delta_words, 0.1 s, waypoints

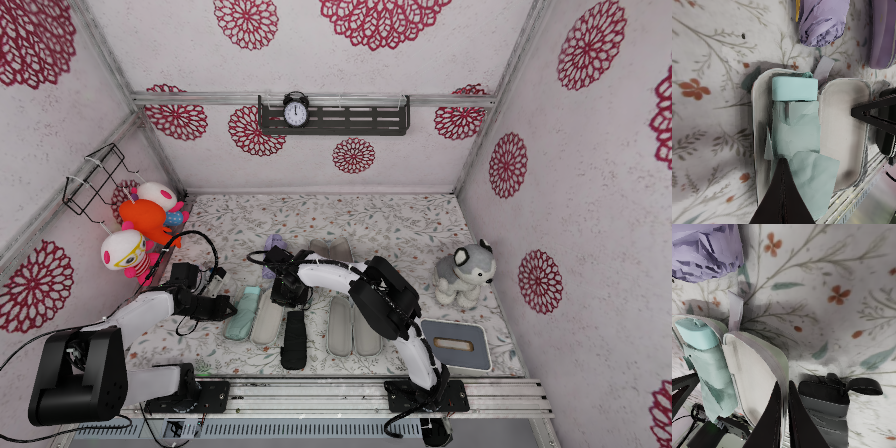R -153 824 383, -32 95 1, 95 32 -7, 7. L -303 822 356, 49 84 24, 87 -47 -14, 0. Camera 862, 0 76 65, 100 0 0

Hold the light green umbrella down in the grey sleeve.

R left 6 up 1 away 2 tipleft 2 close 3 L right 6 up 14 near 7 tipnear 1 cw 2 tipright 2
